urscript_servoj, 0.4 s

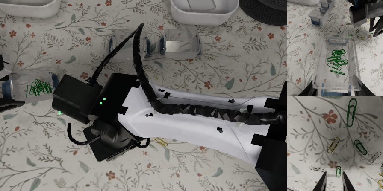R joints 65 113 77 -53 -1 36, 156 25 23, -1 5 -100, 46 -88 -5, 25. L joints 12 86 41 -42 55 85, 252 219 76, 21 -79 -58, -97 -26 1, 56. Camera 3 3 704, 36 -5 -93, -1 -100 5
servoj([1.1259, 1.9643, 1.3509, -0.9167, -0.0236, 0.6361]) # right
rq_move(186) # right
servoj([0.2092, 1.4968, 0.7229, -0.7382, 0.9523, 1.4837]) # left
rq_move(102) # left

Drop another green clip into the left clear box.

servoj([1.1248, 1.9813, 1.3292, -0.9212, -0.0044, 0.6349]) # right
rq_move(183) # right
rq_move(216) # left
